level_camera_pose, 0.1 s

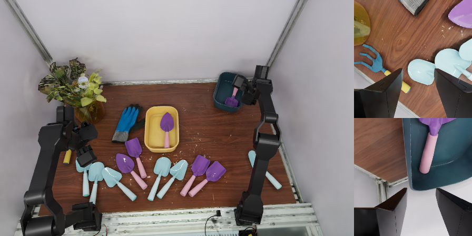R 380 855 740, 4 72 69, -92 -24 31, 35. L -371 792 367, -5 95 29, 56 27 -78, 37. Camera 967, 1 84 53, 100 -1 0
R595714435504572569408476531035 L407698342495595529556527422037

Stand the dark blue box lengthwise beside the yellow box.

R595715434503575567408475531035
